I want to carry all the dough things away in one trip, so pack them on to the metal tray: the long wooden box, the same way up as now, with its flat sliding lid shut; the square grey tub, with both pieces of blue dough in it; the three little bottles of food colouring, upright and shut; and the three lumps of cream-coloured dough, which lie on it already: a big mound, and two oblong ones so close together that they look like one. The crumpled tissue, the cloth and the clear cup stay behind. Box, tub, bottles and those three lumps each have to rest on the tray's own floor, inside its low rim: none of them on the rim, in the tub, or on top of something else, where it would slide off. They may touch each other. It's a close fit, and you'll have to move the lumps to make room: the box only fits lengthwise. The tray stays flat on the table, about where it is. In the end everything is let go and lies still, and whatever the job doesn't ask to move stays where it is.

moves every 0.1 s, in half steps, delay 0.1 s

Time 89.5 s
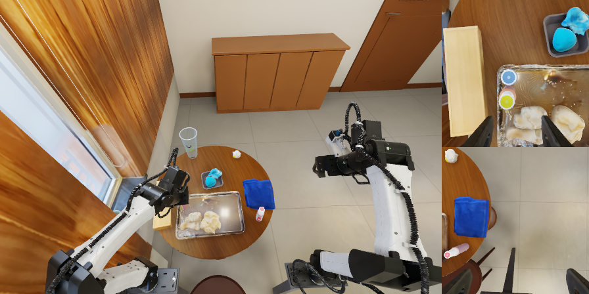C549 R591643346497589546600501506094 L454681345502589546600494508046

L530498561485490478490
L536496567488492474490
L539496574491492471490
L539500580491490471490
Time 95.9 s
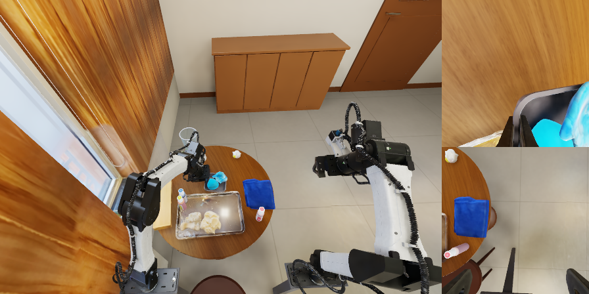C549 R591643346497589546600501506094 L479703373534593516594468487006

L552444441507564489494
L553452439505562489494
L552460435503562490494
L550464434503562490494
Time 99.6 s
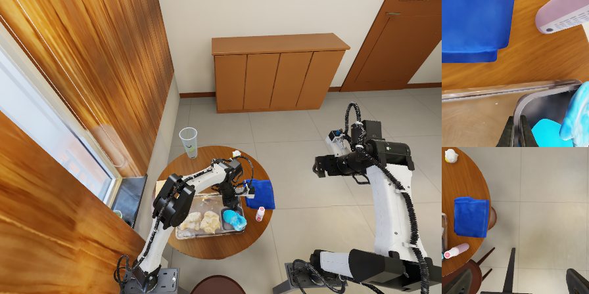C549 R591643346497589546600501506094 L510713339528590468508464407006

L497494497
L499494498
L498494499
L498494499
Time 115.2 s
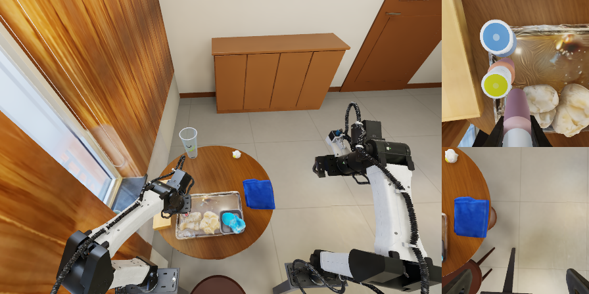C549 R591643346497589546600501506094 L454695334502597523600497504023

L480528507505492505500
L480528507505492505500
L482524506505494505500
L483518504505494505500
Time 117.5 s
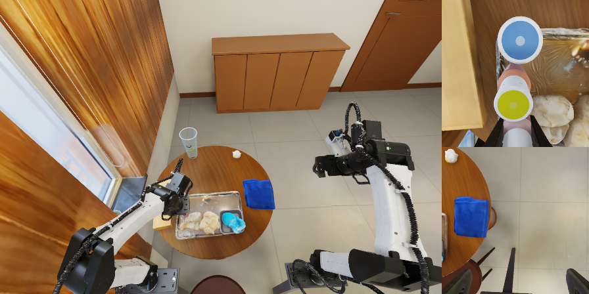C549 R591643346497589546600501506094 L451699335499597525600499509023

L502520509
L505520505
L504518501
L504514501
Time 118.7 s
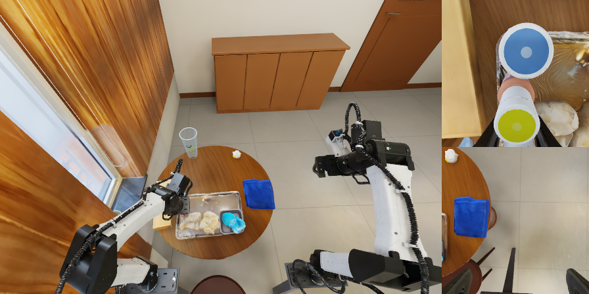C549 R591643346497589546600501506094 L451702336499597526600499508051

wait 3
L501490496
L502480494
L503468490
L503456490
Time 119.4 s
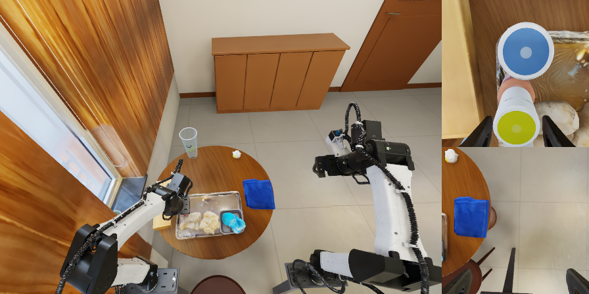C549 R591643346497589546600501506094 L451702336498597525600500508051

L504432485
L502412478
L501398471
L501398465
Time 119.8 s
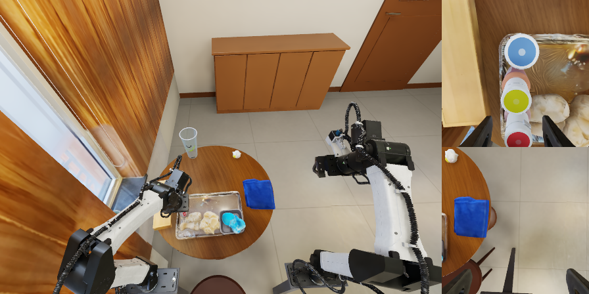C549 R591643346497589546600501506094 L451692336499596527600499508051

L479426478492496500508
L456450495485494500508
L437474513479492501524
L429490527473494499520
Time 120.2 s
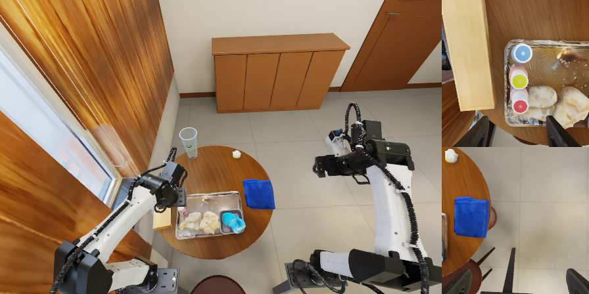C549 R591643346497589546600501506094 L446683338498597525599499513068

L444500525473502499511
L450504526476504498516
L451506529476506496516
L446506533477502494508
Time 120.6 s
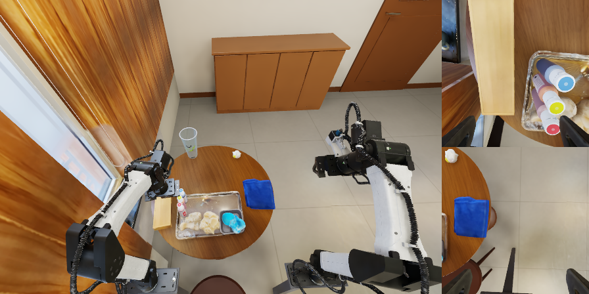C549 R591643346497589546600501506094 L435685345496599513599501516093

L448524532479502494500
L456538526479502494500
L469538517483504494500
L484544512489504493500
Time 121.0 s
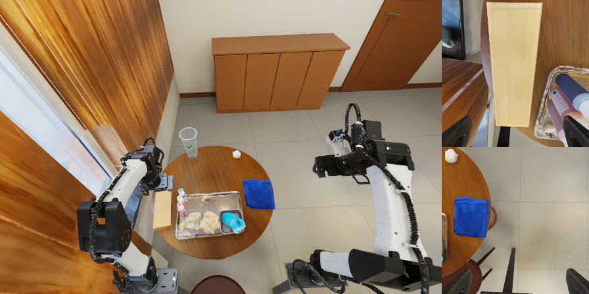C549 R591643346497589546600501506094 L426692351497600502598503518093

L496542509497504495500
L501546511501504496500
L503550503
L503540503
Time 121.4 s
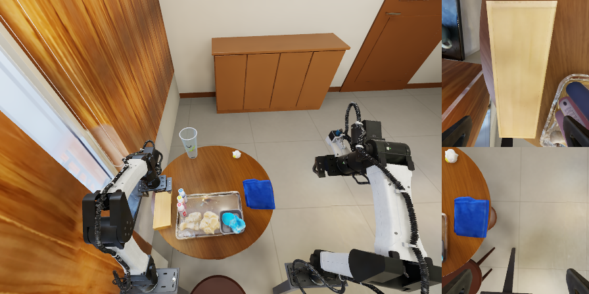C549 R591643346497589546600501506094 L425698352498600500599502517093

L503532503
L504528501
L503528497
L503528495
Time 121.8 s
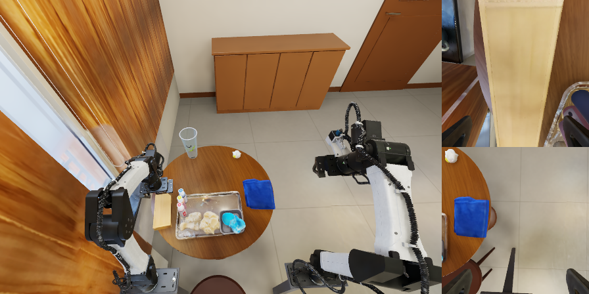C549 R591643346497589546600501506094 L425702353498600501599502516093

L503526497
L503526497
L503526495
L503522495495500495500
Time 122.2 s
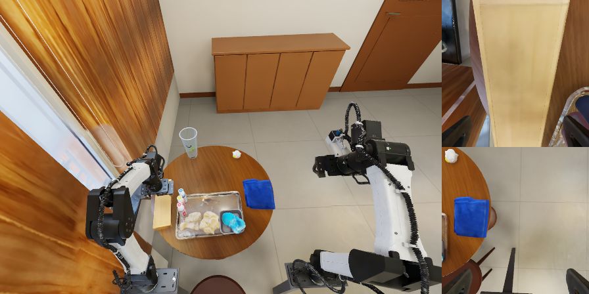C549 R591643346497589546600501506094 L425705353498600502599502516093

L503514495495500495500
L503510495
L503506495
L505504495
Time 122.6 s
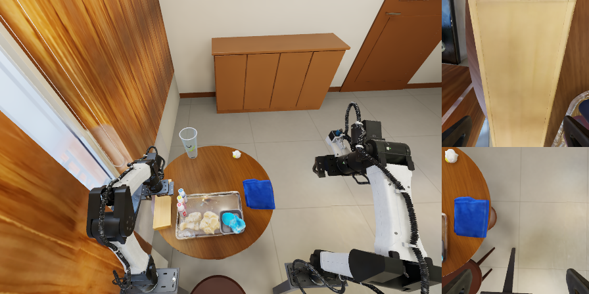C549 R591643346497589546600501506094 L425706353498600501599502516093

L506506493
L503504495
L502504494
L502502494
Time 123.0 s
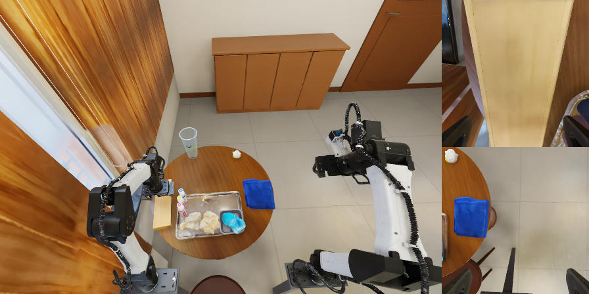C549 R591643346497589546600501506094 L425707353500600500599500516093

L502502494
L502502494
L502502494
L501500496
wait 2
L501514498
L503530497
L502546499
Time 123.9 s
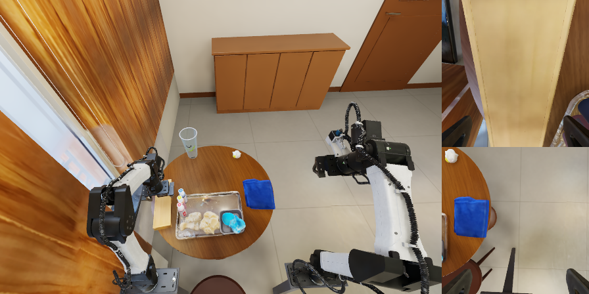C549 R591643346497589546600501506094 L425708351500600498599500516093

L502552507
L500532516508500502500
L501514521510502503500
L500500523510500503500
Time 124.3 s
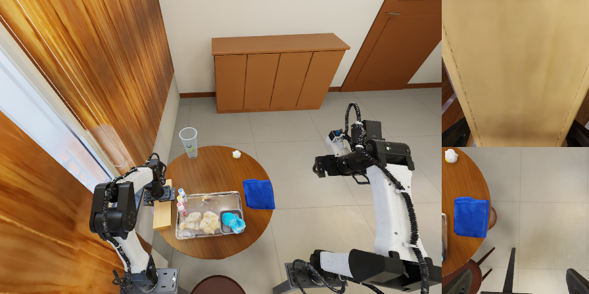C549 R591643346497589546600501506094 L425715350500600496599500516093

L499498518508500502500
L498498514506500502500
L498498514506500502500
L499498512
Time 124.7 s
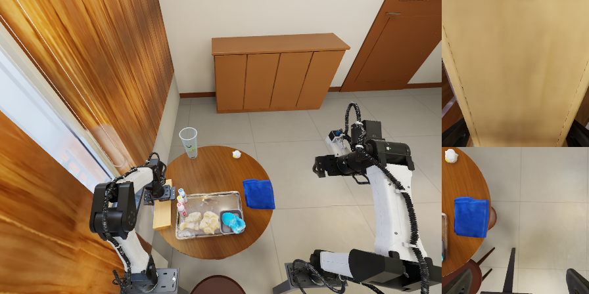C549 R591643346497589546600501506094 L425715351500600498599500516093

L498498508
L498498506502500501491
L499498504502500501491
L499498502502500501482
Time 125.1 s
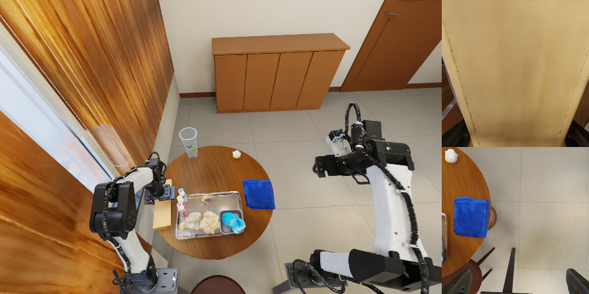C549 R591643346497589546600501506094 L425715352500600499599500516085

L499498502502500501482
L500498500500500500482
L500498500500500500482
L500498500500500500491
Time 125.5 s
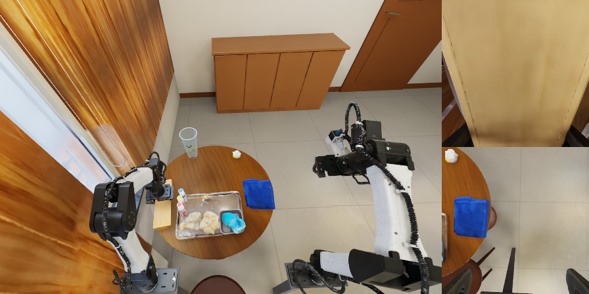C549 R591643346497589546600501506094 L425715352500600499599500516077

L500498500500500500491
L500480500500500500491
L500464500
L501444504500506500490
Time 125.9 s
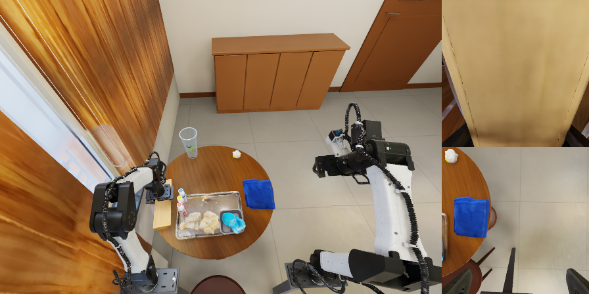C549 R591643346497589546600501506094 L425715352500600499599500516077

L502426509500514500490
L506424516502530501490
L510430517500542500490
L514442516498552501490
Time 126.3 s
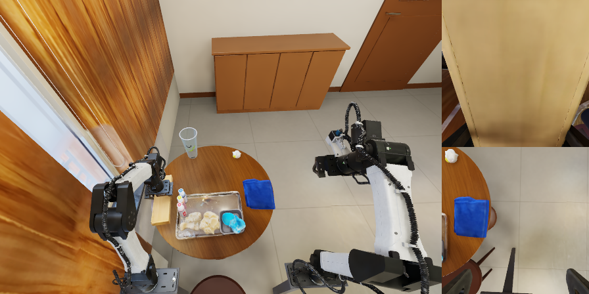C549 R591643346497589546600501506094 L425708356500600501600500508077

L520452520496556501490
L525468523494558500490
L526482525491560502490
L530488526491560502490
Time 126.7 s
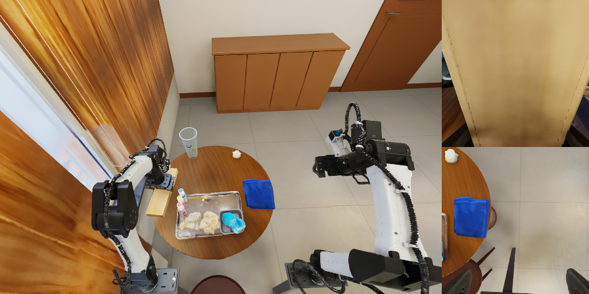C549 R591643346497589546600501506094 L427702363500600503598501482077

L534488529491560502490
L539486533493560502490
L541488533493560502490
L546490529493560502490
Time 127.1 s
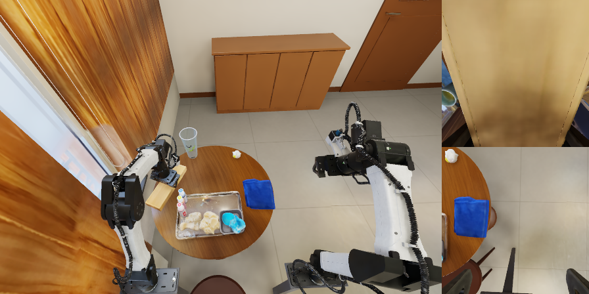C549 R591643346497589546600501506094 L433701370500600503589501455077

L549492525493560502490
L554492522493558502490
L559492521493558502490
L564492517493558502490
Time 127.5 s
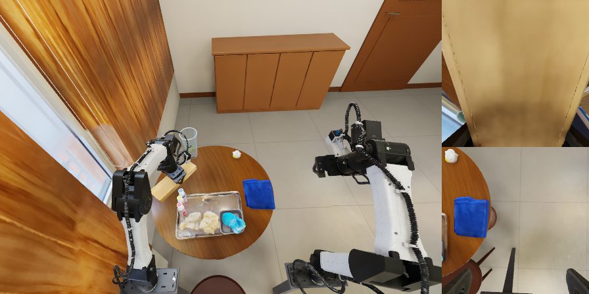C549 R591643346497589546600501506094 L441701377500600503574502432077

L567494511493558502490
L573494505493558504490
L576494501493558504490
L580494494493558504490
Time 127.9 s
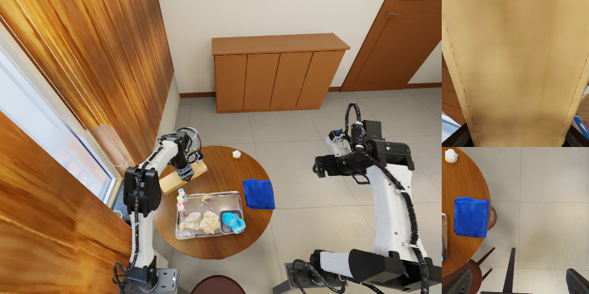C549 R591643346497589546600501506094 L452701382501600504552503415077

L582494488493558504490
L584494478493554504490
L586494473493552504490
L565494471493540504490
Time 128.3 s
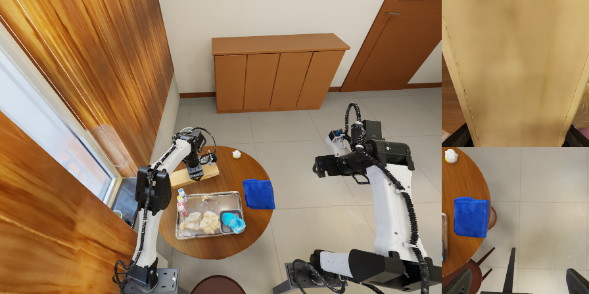C549 R591643346497589546600501506094 L467701382501600504527503404077

L564494469493534504490
L567494466493528504490
L567496466493526504490
L574496455493518504490
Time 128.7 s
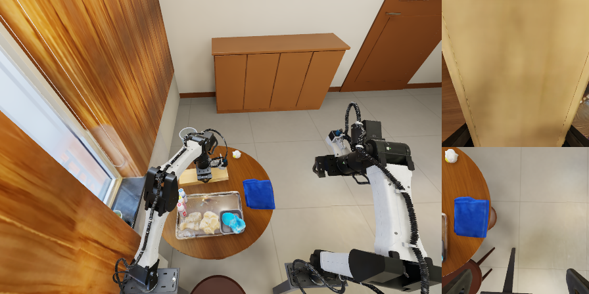C549 R591643346497589546600501506094 L478701379501600503512503401077

L572496446493510504490
L564496446493502504490
L556496436495496505490
L548496426495492503490
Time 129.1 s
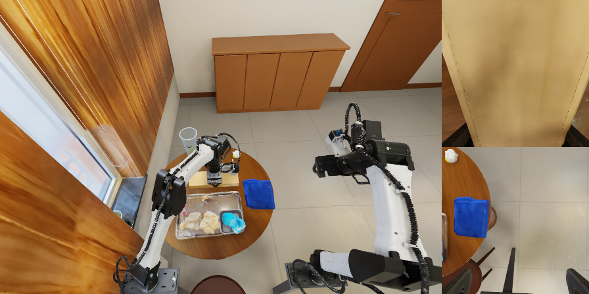C549 R591643346497589546600501506094 L490701372501600502504502400077

L532496432495490503490
L515480434500490500490
L505458441510490494490
L500448461512492493490
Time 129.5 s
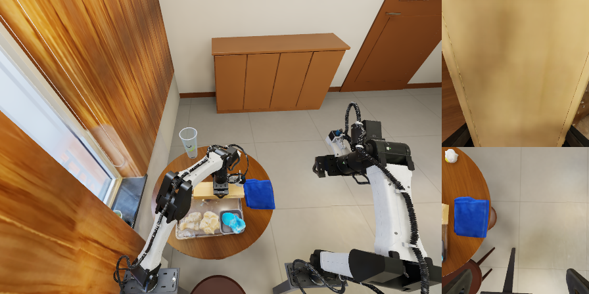C549 R591643346497589546600501506094 L493708360496600495506495400077

L496452466513494491490
L496466474512494493490
L491478473507494496490
L493482480507496496490
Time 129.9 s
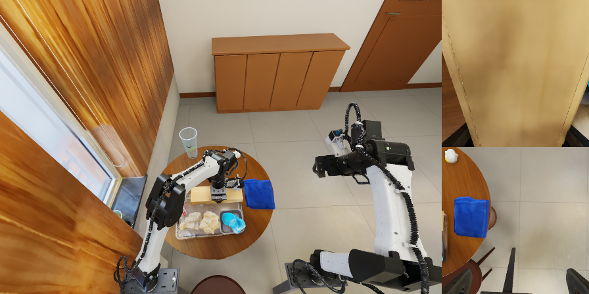C549 R591643346497589546600501506094 L490706354497600496507496400077

L497484487510498494490
L495484486510498494490
L500478492510498494490
L505476497510498494490
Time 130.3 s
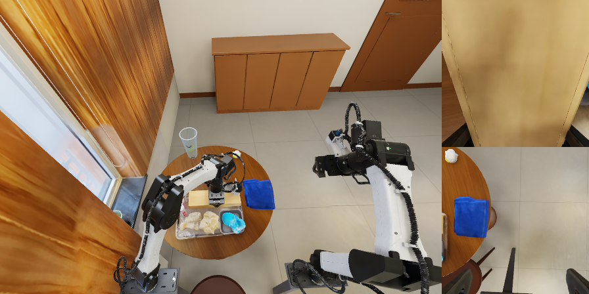C549 R591643346497589546600501506094 L488709351497600496507496400077

L506480500510498494490
L505484497508498494490
L503486497507498496490
L503486497507498496490
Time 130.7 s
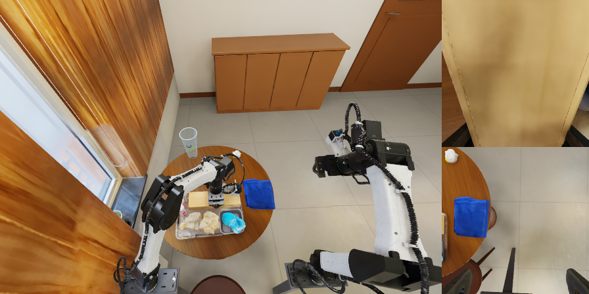C549 R591643346497589546600501506094 L488710351497600497507497400077

L504482499507498496490
L503480497507498496490
L503478497505498497490
L503478497505498497490
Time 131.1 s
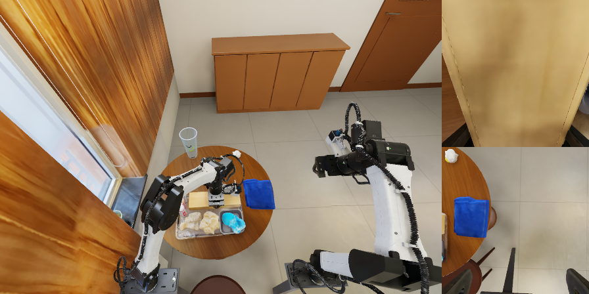C549 R591643346497589546600501506094 L489711351498600498507498400077

L503478497
L503478497
L503478497
L503480497
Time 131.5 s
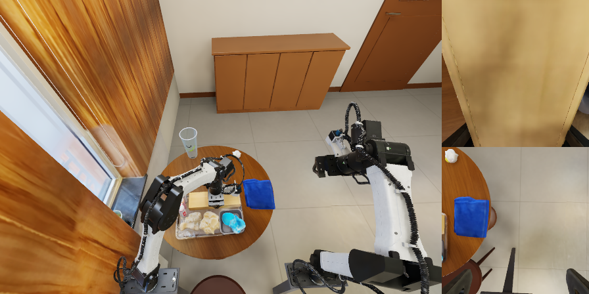C549 R591643346497589546600501506094 L489710351499600499508499400077

L501486498
L499496498
L497504497
L497504497
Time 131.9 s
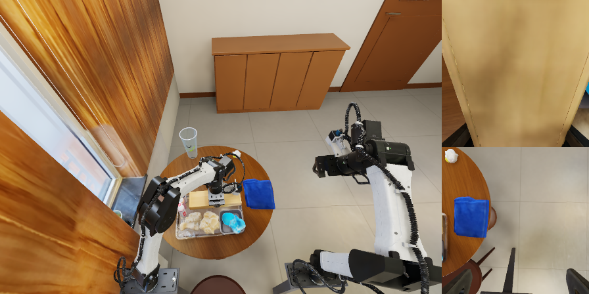C549 R591643346497589546600501506094 L489708351500600501508501400077

L499504498
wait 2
L491502494
L482502489
L480510489
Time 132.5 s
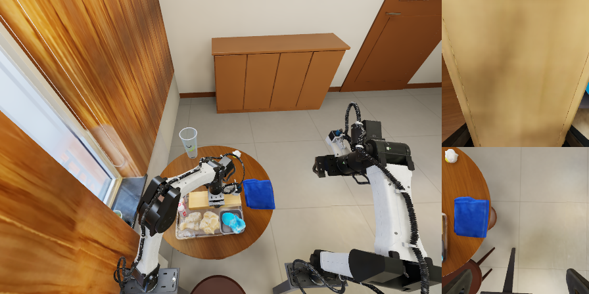C549 R591643346497589546600501506094 L488709349499600499508499400077

L486512496
L496518509505500495490
L501524513505500495490
L501516513505500495490
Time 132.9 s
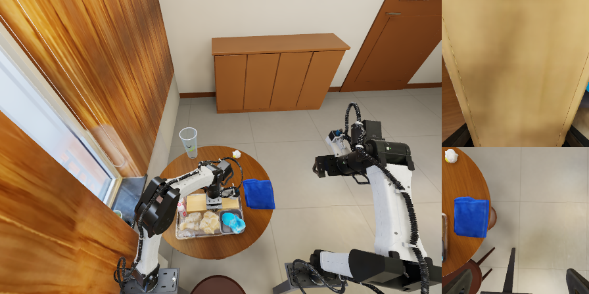C549 R591643346497589546600501506094 L486712348498600499508499400077

L501510511
L499504510
L499502510
L499500510
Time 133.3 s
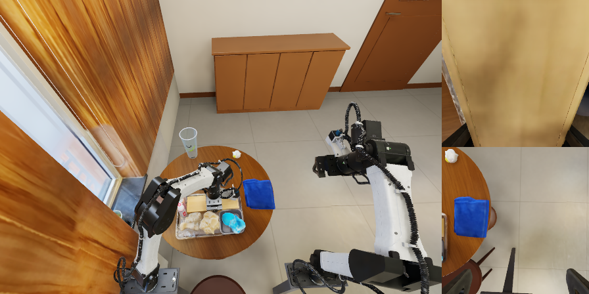C549 R591643346497589546600501506094 L486713348499600499508499400077

L501500511
L502500509
L500500506
L498500506500500500514
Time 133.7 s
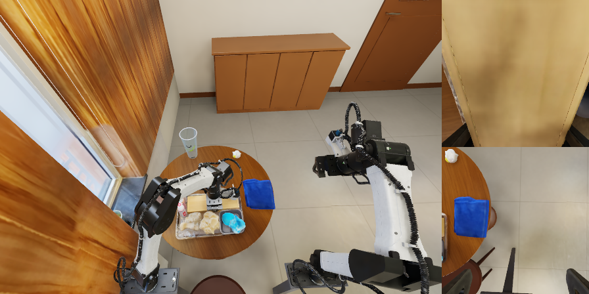C549 R591643346497589546600501506094 L487713348500600500508500400077

L499500504500500500510
L497500503500500500507
hold
hold
